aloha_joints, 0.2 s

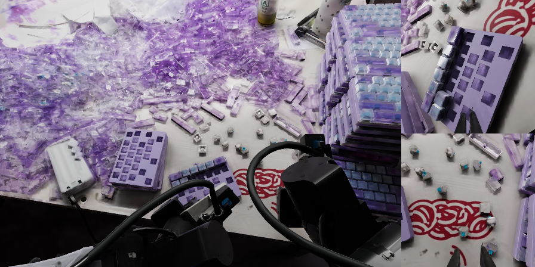R joints 41 60 27 -23 19 27, 230 -99 83, 62 11 -78, 15 -99 -2, 17. L joints -64 62 16 -15 -38 -7, 186 88 49, 73 -7 -68, -52 -71 -48, 2. Camera 52 14 571, 49 14 -86, 16 -98 -7
[-1.117, 1.082, 0.272, -0.253, -0.663, -0.121, 0.02, 0.724, 1.055, 0.471, -0.394, 0.338, 0.476, 0.19]

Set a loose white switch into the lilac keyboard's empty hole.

[-1.114, 1.083, 0.266, -0.245, -0.675, -0.118, 0.02, 0.725, 1.054, 0.473, -0.392, 0.344, 0.478, 0.18]
